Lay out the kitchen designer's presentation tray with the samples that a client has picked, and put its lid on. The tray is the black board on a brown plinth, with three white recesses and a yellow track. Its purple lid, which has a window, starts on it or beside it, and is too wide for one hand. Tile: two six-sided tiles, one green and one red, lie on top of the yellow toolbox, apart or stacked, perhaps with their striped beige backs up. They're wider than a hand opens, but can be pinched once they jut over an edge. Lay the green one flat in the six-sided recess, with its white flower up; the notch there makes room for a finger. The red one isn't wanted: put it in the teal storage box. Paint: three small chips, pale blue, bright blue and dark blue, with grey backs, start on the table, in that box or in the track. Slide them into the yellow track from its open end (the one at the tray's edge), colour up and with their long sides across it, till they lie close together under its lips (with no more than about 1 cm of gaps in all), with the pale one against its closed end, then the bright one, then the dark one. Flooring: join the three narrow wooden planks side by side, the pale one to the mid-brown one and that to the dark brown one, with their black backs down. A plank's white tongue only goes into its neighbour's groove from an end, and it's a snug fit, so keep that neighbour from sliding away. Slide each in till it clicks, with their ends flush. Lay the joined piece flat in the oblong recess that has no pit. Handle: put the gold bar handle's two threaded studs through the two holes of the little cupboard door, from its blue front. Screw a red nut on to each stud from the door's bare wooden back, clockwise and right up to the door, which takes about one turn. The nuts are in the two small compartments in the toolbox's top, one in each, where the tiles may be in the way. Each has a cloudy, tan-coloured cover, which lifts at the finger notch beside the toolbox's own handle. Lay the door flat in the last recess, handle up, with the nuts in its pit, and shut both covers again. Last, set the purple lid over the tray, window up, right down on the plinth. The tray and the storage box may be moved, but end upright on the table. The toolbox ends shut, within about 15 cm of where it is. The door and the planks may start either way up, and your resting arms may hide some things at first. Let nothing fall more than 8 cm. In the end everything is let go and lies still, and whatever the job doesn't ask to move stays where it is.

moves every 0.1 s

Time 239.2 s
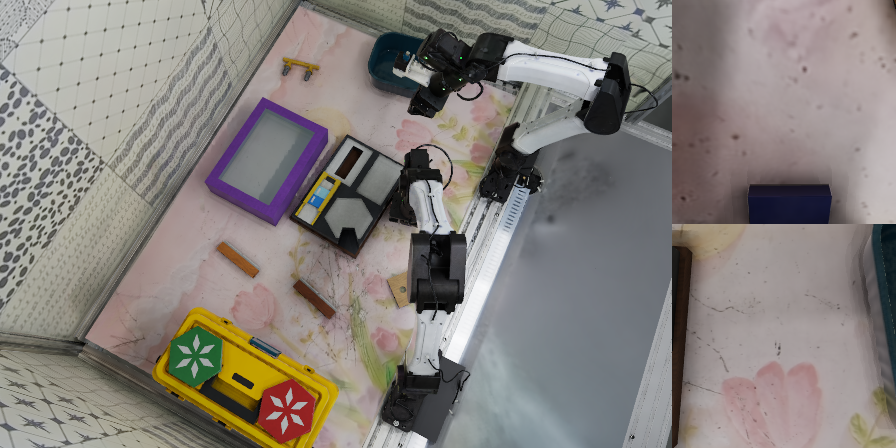C572 R544757413461591517544502590067 L540795349500600499597500475047

L500500502501500500460
L500500502501500500460
L500500500500500500474
L500500497498500500475
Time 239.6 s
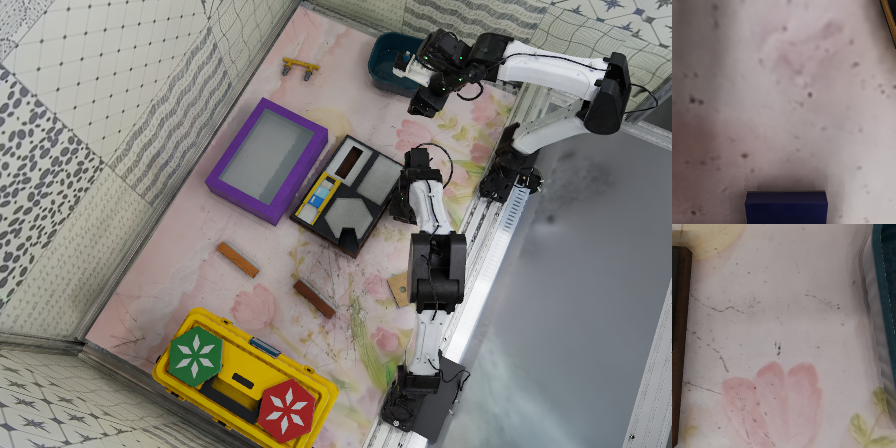C572 R544757413461591517544502590067 L540795351500600503597501475026

L500500496498500500475
L499487496
L499474495
L487462497500492501490
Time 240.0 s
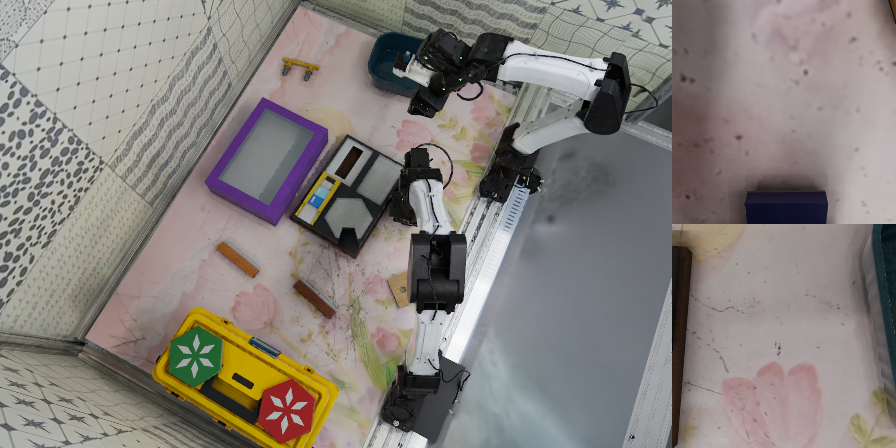C572 R544757413461591517544502590067 L540793349500600499597500475026

L475451501503485501490
L463445502505478502490
L457442501507474502490
L457445500507473503490
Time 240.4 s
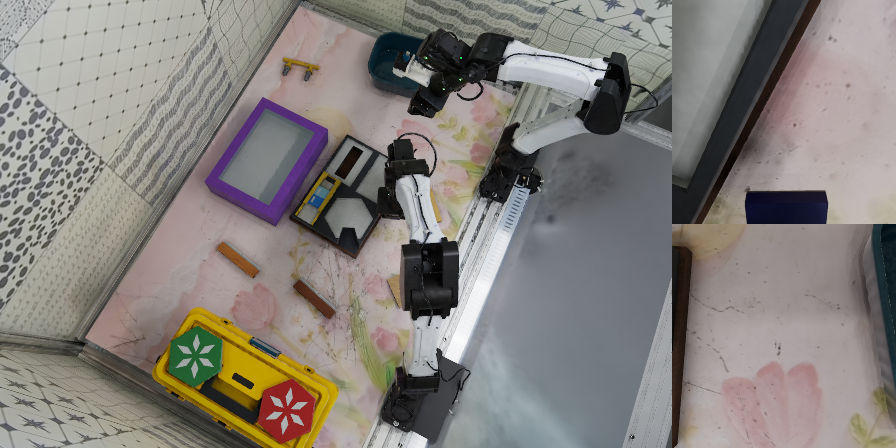C572 R544757413461591517544502590067 L530782349499600501600501496026

L459451498506473503490
L459458498505473503490
L458462498506473503490
L457465497506473504490
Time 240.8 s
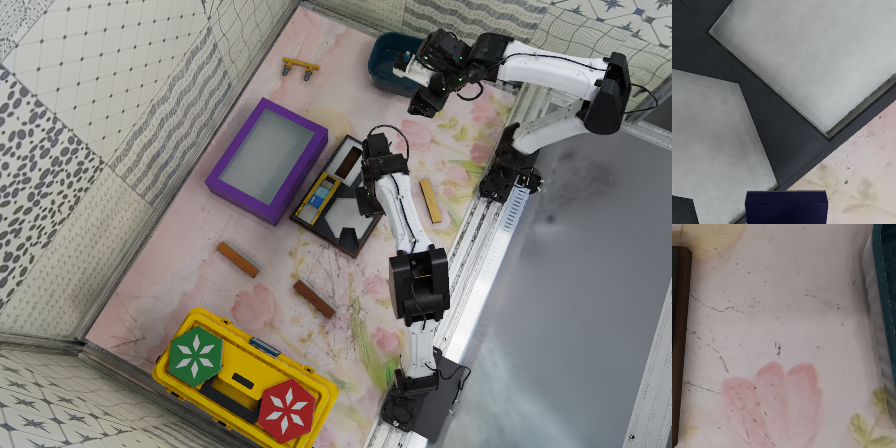C572 R544757413461591517544502590067 L519775349498600503598502520026

L457466498507472504490
L457469500507472505490
L456471500508472505490
L456478500507472505490
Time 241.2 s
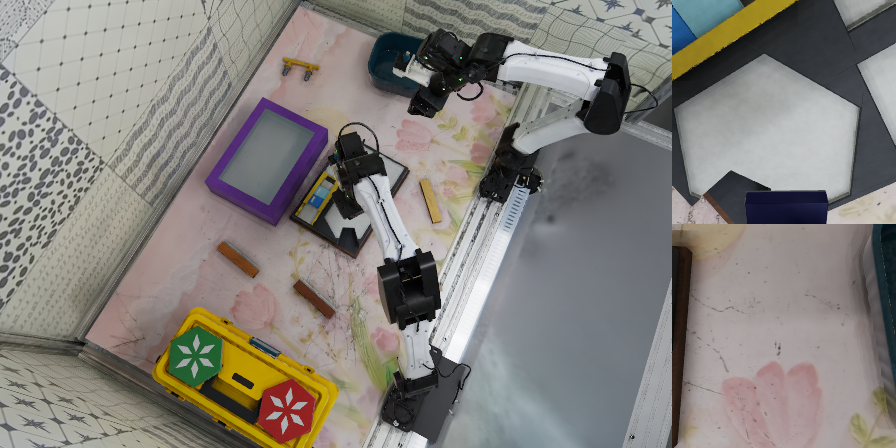C572 R544757413461591517544502590067 L504770348494600506587502549026

L456484500507472505490
L456491501507472505490
L455497502506472505490
L454504504506472505490
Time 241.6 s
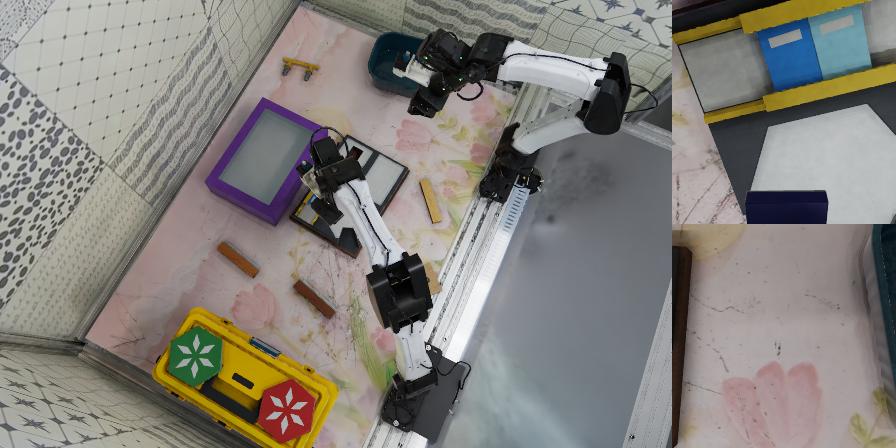C572 R544757413461591517544502590067 L492769346490599507570502572026

L453507506506472505490
L466503506506480505490
L479497507505488505490
L489492507504494505490
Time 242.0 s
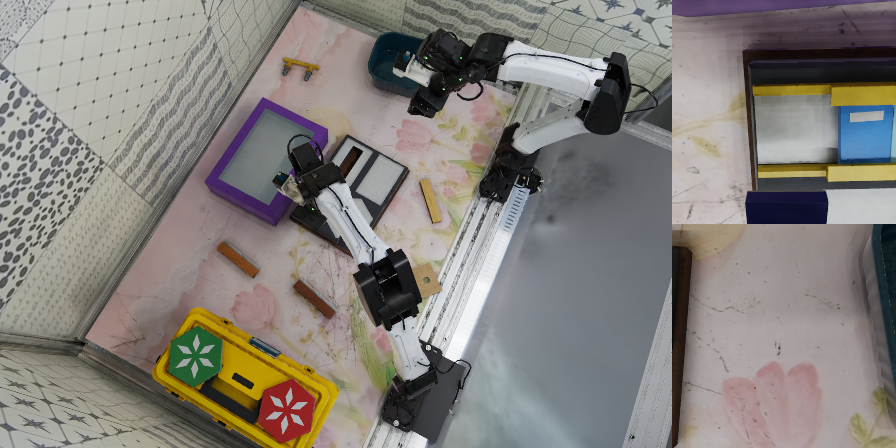C572 R544757413461591517544502590067 L483773345488599507554501584026

L493491506503498504490
L494491505502499504490
L494492505502499504490
L495492505502499504490
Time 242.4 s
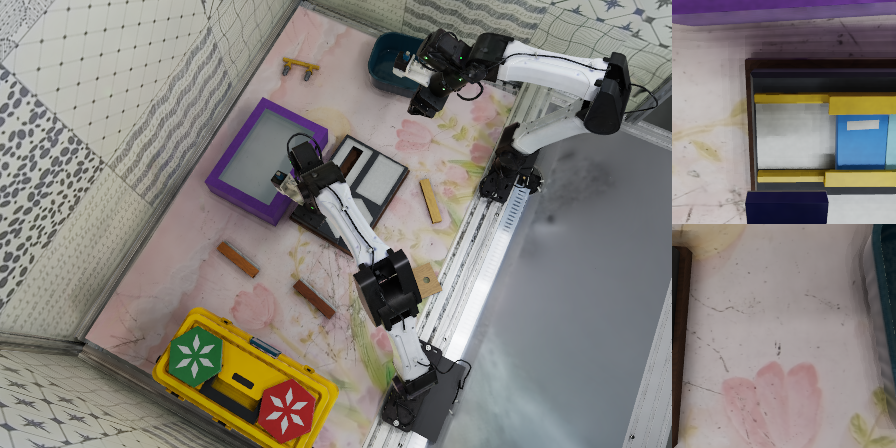C572 R544757413461591517544502590067 L482772346486599508553501585026

L497495503502500503490
L499496502
L500497501
L501497500
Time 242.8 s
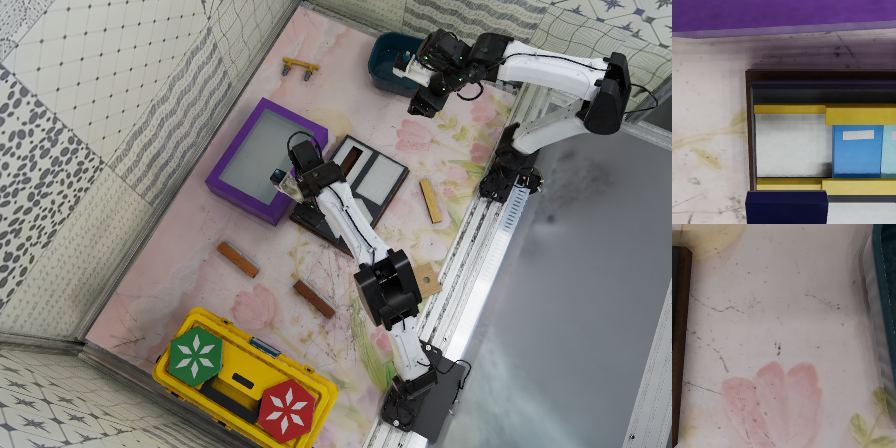C572 R544757413461591517544502590067 L481771347484598509553501585026

L501498500
L501498499
L500498499
L501498499
L501498499
L501498498
L501498499
L501498499
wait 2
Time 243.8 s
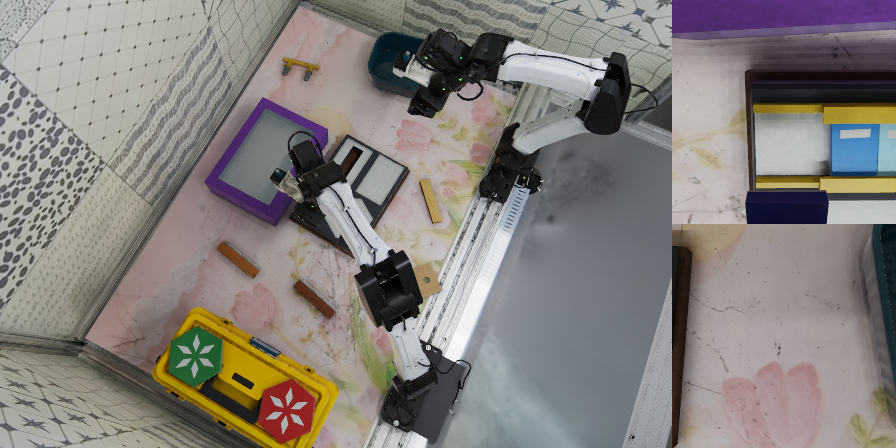C572 R544757413461591517544502590067 L481771347483598510553500585026

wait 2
L495513504
L490525508501500501490
L489532509
L490538508
L492536506498500499490
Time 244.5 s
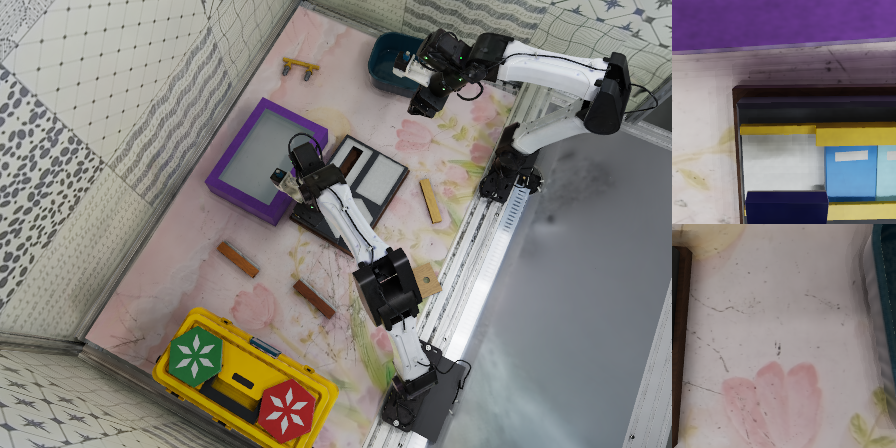C572 R544757413461591517544502590067 L480775349482598512554499584026

L494534503497500498490
L494527501496500498490
L495522499497500498490
L496519499497500498490
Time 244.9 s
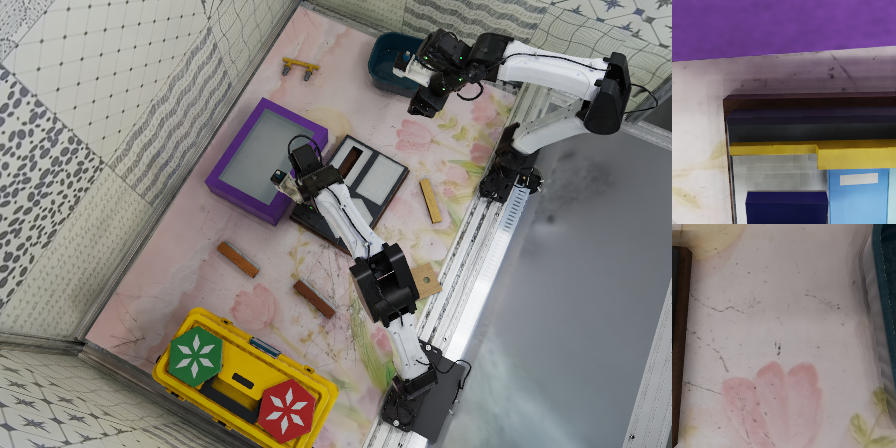C572 R544757413461591517544502590067 L479778350482598512554500584026

L496517499498499498490
L497517499497499498490
L497517499497499498490
L497515499498499498490
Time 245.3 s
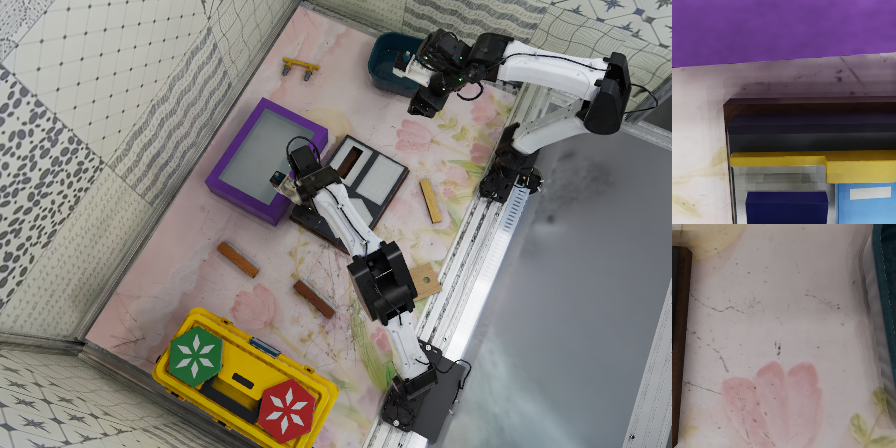C572 R544757413461591517544502590067 L479782349483598510554501584026

L498508500
L499500502
L500498502
L501498501
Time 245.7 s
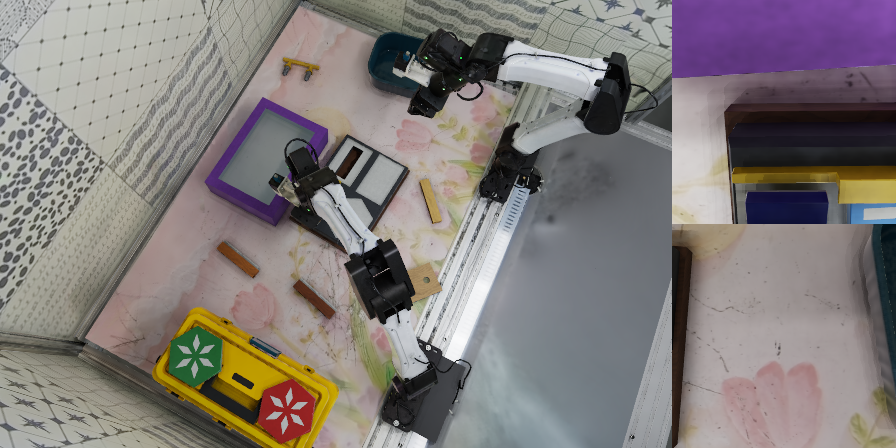C572 R544757413461591517544502590067 L478783349484598509553501585026

L501498501
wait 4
L502499499499500500490
L503499499
L504500498498501499490
L504500496
L504500497
L503499498
